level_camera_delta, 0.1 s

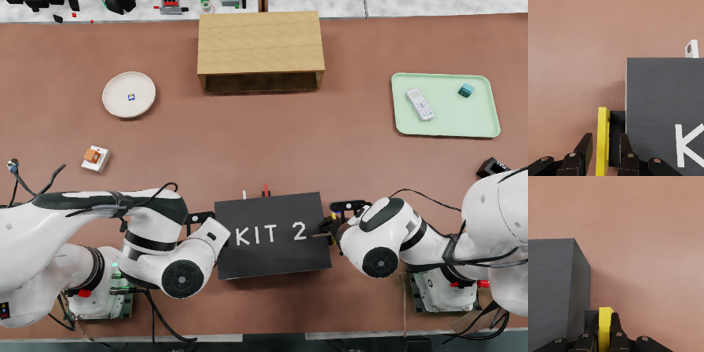R 211 967 191, -5 90 43, 99 0 11, 12. L -168 905 127, -6 94 34, 99 3 11, 31. Camera 1048, 0 94 33, 100 0 0

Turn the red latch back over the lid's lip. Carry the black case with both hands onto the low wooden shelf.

R500500500500500500489 L495495500507500498499
